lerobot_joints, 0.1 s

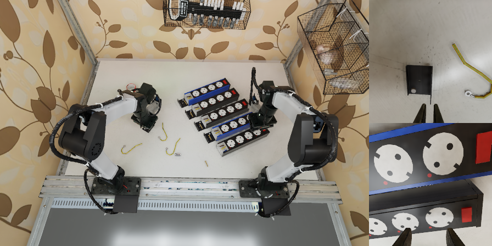R joints 1 90 59 -61 0 -12, 254 -298 77, -4 1 -100, 24 -97 -2, 40. L joints -21 91 55 -45 1 9, 275 197 55, 12 -6 -99, -50 -87 -1, 10. Camera -184 17 884, 50 1 -87, 2 -100 0
{"right_j1.pos": 1.5, "right_j2.pos": 89.7, "right_j3.pos": 59.4, "right_j4.pos": -61.2, "right_j5.pos": -0.3, "right_j6.pos": -12.2, "right_grip.pos": 42, "left_j1.pos": -21.4, "left_j2.pos": 91.5, "left_j3.pos": 55.3, "left_j4.pos": -45.3, "left_j5.pos": 0.5, "left_j6.pos": 8.7, "left_grip.pos": 11}

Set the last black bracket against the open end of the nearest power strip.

{"right_j1.pos": 1.4, "right_j2.pos": 88.3, "right_j3.pos": 59.2, "right_j4.pos": -61.5, "right_j5.pos": -0.1, "right_j6.pos": -12.4, "right_grip.pos": 42, "left_j1.pos": -21.1, "left_j2.pos": 91.6, "left_j3.pos": 55.7, "left_j4.pos": -43.6, "left_j5.pos": 1.5, "left_j6.pos": 9.8, "left_grip.pos": 10}
